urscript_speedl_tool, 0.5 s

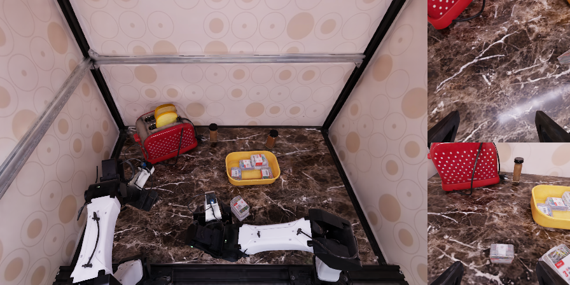R -9 750 329, -15 44 89, 98 -1 17, 79. L -245 723 365, 21 87 44, 91 -1 -42, 87. Camera 895, 0 76 65, 100 0 0

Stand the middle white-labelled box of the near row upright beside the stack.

speedl(in_tool([0.003, 0.007, -0.019, -0.01, -0.10, 0.01]), a=5) # right
rq_move(39) # right
speedl(in_tool([0.000, 0.000, 0.000, 0.00, 0.00, 0.00]), a=5) # left
rq_move(17) # left
